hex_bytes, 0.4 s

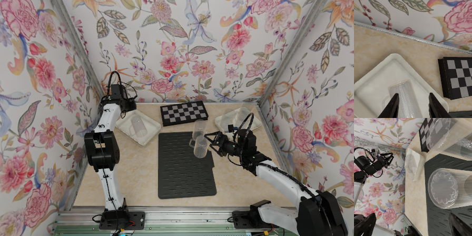R 160 698 430, -77 35 53, 41 91 0, 91. L -268 721 688, 13 73 67, 95 -28 12, 39. Camera 901, 0 77 64, 100 0 0

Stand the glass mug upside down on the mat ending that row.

8038008058008008000004AB89A7D9BAF71C7FB002
